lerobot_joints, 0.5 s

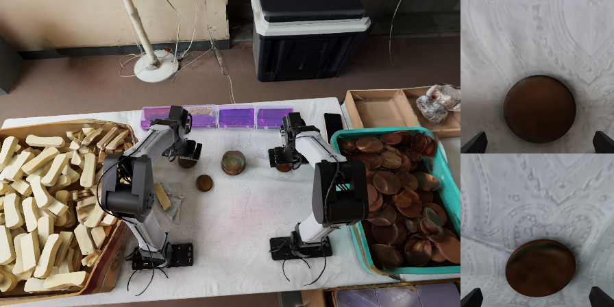R joints 1 93 57 -46 0 -1, 302 -224 41, 14 0 -99, 3 -100 0, 94. L joints -12 105 71 -47 0 0, 357 157 48, 16 -3 -99, -20 -98 0, 94. Camera -86 -7 872, 47 -1 -88, -6 -100 -2
{"right_j1.pos": 1.0, "right_j2.pos": 93.1, "right_j3.pos": 56.9, "right_j4.pos": -45.7, "right_j5.pos": 0.0, "right_j6.pos": -0.8, "right_grip.pos": 99, "left_j1.pos": -11.6, "left_j2.pos": 104.5, "left_j3.pos": 71.3, "left_j4.pos": -47.4, "left_j5.pos": 0.2, "left_j6.pos": 0.1, "left_grip.pos": 100}

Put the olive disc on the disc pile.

{"right_j1.pos": 0.3, "right_j2.pos": 92.6, "right_j3.pos": 56.7, "right_j4.pos": -45.2, "right_j5.pos": 0.0, "right_j6.pos": -0.9, "right_grip.pos": 100, "left_j1.pos": -11.5, "left_j2.pos": 105.3, "left_j3.pos": 71.0, "left_j4.pos": -46.5, "left_j5.pos": 0.1, "left_j6.pos": -0.3, "left_grip.pos": 100}
